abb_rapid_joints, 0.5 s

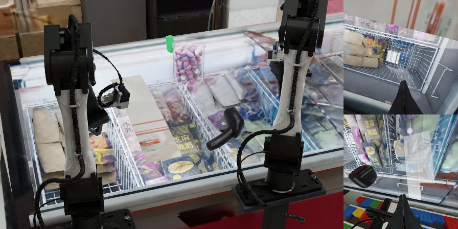R joints -32 108 79 -67 -10 -32, 286 -374 494, 0 20 -98, 0 -98 -20, 0. L joints -10 102 59 -36 11 66, 333 142 450, 16 -22 -96, -96 -24 -11, 0. Camera -874 312 1351, 78 -25 -58, -30 -95 0
T_ROB_R: MoveAbsJ [-31.6,107.7,79.1,-67.4,-9.5,-32.0], vmax, fine, tool0;
T_ROB_R: g_MoveTo 0.0;
T_ROB_L: MoveAbsJ [-9.8,101.7,59.5,-36.1,10.6,65.9], vmax, fine, tool0;
T_ROB_L: g_MoveTo 0.0;

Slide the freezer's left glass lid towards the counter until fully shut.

T_ROB_R: MoveAbsJ [-31.6,107.7,78.9,-67.3,-9.5,-32.0], vmax, fine, tool0;
T_ROB_L: MoveAbsJ [-24.6,98.5,60.2,-41.9,-2.5,25.9], vmax, fine, tool0;
